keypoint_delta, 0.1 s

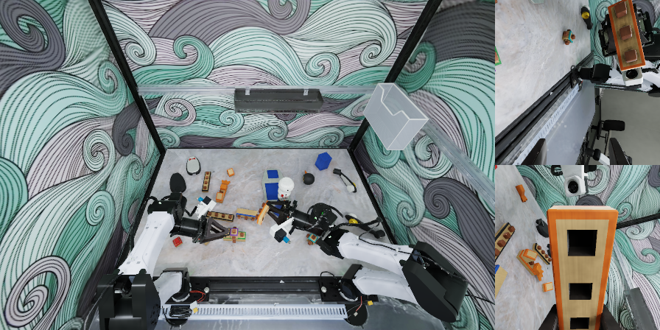R 82 658 366, -90 5 43, 8 -96 27, 30. L -84 673 274, 92 38 -4, 38 -92 -8, 51. Camera 869, 0 75 66, 100 0 0

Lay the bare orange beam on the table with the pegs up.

R498493499502460509498518491 L526498531501454501520470482
